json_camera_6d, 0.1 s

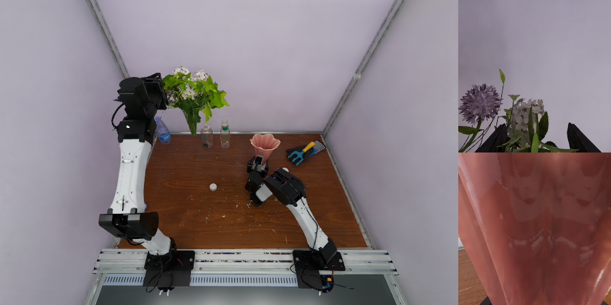R 177 40 1018, 38 -76 53, 92 29 -25, 68. L -246 -249 646, 3 -78 62, 0 -62 -78, 53. Camera 891, 0 -63 -78
{"right": {"position": [0.177, 0.040, 1.018], "rotation": [-0.034, -0.588, -0.808, 0.924, 0.289, -0.250], "gripper": 0.068}, "left": {"position": [-0.246, -0.249, 0.646], "rotation": [-0.999, -0.029, 0.017, 0.004, -0.624, -0.781], "gripper": 0.053}}

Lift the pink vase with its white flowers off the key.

{"right": {"position": [0.177, 0.040, 1.018], "rotation": [-0.034, -0.587, -0.809, 0.924, 0.291, -0.250], "gripper": 0.027}, "left": {"position": [-0.266, -0.248, 0.637], "rotation": [-1.000, 0.016, -0.008, -0.004, -0.637, -0.771], "gripper": 0.014}}
